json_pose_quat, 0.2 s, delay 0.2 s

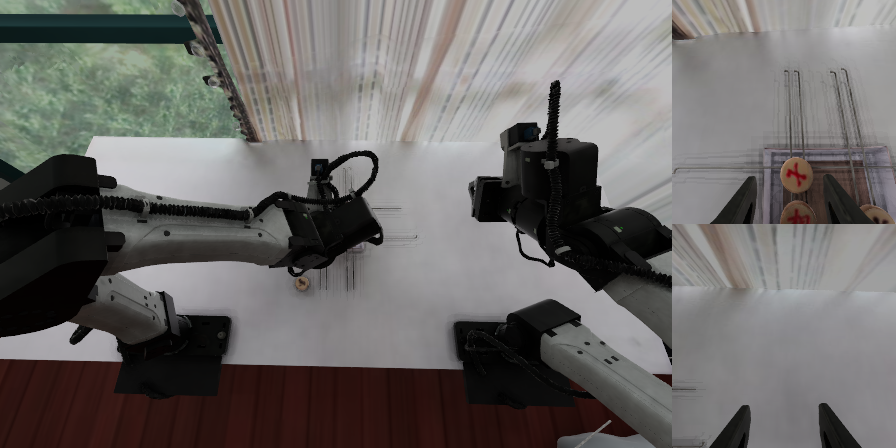R 251 -256 137, 71 3 -70, 4 -100 -1, 48. L 245 47 57, 73 5 -68, 2 -100 -4, 47. Camera -38 2 614, 41 2 -91, 2 -100 -1
{"right": {"position": [0.251, -0.256, 0.137], "rotation": [0.011, -0.922, -0.017, -0.387], "gripper": 0.048}, "left": {"position": [0.245, 0.047, 0.057], "rotation": [0.024, -0.917, -0.003, -0.398], "gripper": 0.047}}

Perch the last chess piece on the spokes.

{"left": {"position": [0.205, 0.053, 0.103], "rotation": [0.005, -0.953, -0.011, -0.304], "gripper": 0.040}}
